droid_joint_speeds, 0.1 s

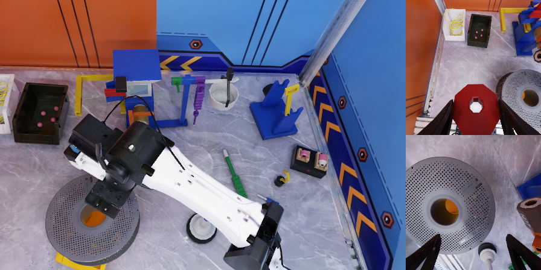R joints 56 124 135 -85 -4 -5, 250 83 200, 10 23 -97, 87 -49 -2, 93. L joints 8 56 83 -79 2 2, 212 327 300, 60 5 -80, 8 -100 0, 64. Camera 6 2 847, 50 -16 -85, -9 -99 14

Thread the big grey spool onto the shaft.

[0.01, 0.01, 0.02, -0.01, 0.03, 0.00, 0.00, 0.08, 0.02, 0.01, -0.01, 0.09, 0.14, 0.46]
